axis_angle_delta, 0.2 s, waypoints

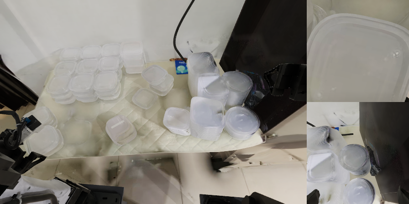R 278 -271 297, 82 2 -58, 2 -100 -2, 92. L 134 434 61, 34 -13 -93, -53 -85 -7, 89. Camera 1 14 568, 57 6 -82, 8 -100 -2

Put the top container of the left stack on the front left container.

right position: 0.0 0.0 0.0
left position: 0.2 -0.1 -0.4; rotation: -0.88 0.44 0.18 1.4; gripper: 8.5
